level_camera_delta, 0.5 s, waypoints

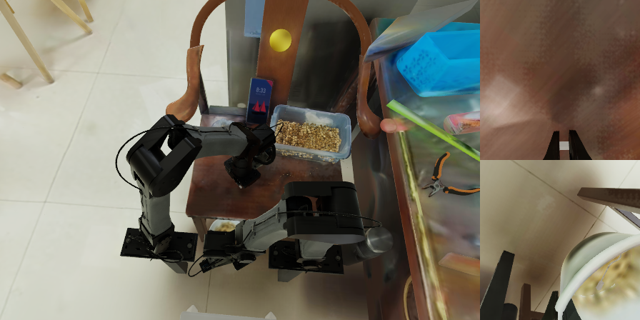R 3 905 192, -12 98 18, -47 -21 85, 5. L 24 834 389, 2 100 -1, 61 -2 -79, 10. Camera 847, 2 87 49, 100 -2 0

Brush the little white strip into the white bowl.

R500500500500500500495 L473502479499446501501
